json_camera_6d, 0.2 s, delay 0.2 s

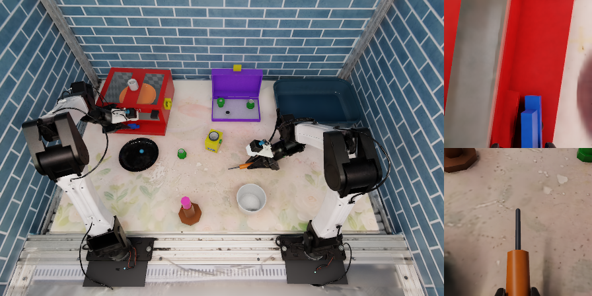R 101 59 862, -82 43 38, -21 -84 50, 15. L -377 -98 955, 43 12 90, 9 98 -17, 31. Camera 833, 1 -51 -86
{"right": {"position": [0.101, 0.059, 0.862], "rotation": [-0.538, -0.330, -0.775, -0.211, -0.838, 0.503], "gripper": 0.015}, "left": {"position": [-0.377, -0.098, 0.955], "rotation": [0.899, -0.158, -0.407, 0.095, 0.980, -0.172], "gripper": 0.031}}

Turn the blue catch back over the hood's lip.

{"right": {"position": [0.101, 0.059, 0.862], "rotation": [-0.538, -0.330, -0.775, -0.211, -0.838, 0.503], "gripper": 0.000}, "left": {"position": [-0.371, -0.094, 0.963], "rotation": [0.899, -0.172, -0.402, 0.103, 0.977, -0.188], "gripper": 0.030}}
